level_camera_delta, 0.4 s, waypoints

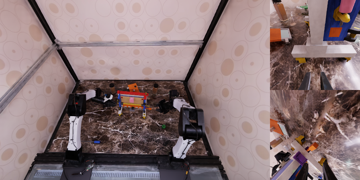R 165 815 490, -57 77 30, 37 56 -74, 25. L -187 845 549, 93 35 -11, -12 1 -99, 20. Camera 885, -1 77 64, 100 1 0

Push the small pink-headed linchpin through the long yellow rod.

R508529510530473498498 L502496498499501499499
